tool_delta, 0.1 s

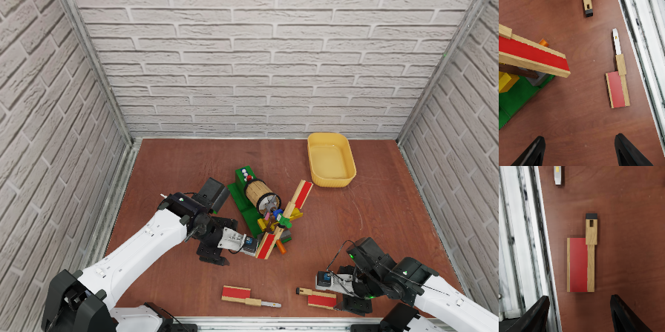R 243 828 227, -40 91 6, 14 0 99, 62. L -50 739 317, 40 92 2, -29 15 -94, 65. Camera 901, 0 77 63, 100 0 0

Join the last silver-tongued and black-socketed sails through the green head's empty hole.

R500500500500500500502 L494527527496518489499
